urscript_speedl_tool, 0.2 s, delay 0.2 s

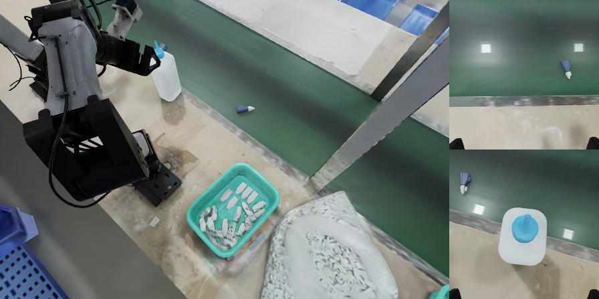R -213 439 485, 32 74 59, 90 -5 -43, 95. L -412 335 787, 31 88 35, 75 -1 -66, 95. Camera 645, 0 89 45, 100 0 0

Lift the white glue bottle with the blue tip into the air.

speedl(in_tool([0.008, 0.000, -0.001, 0.00, 0.00, 0.00]), a=5) # right
rq_move(0) # right
speedl(in_tool([0.000, 0.000, 0.000, 0.00, 0.00, 0.00]), a=5) # left
rq_move(0) # left
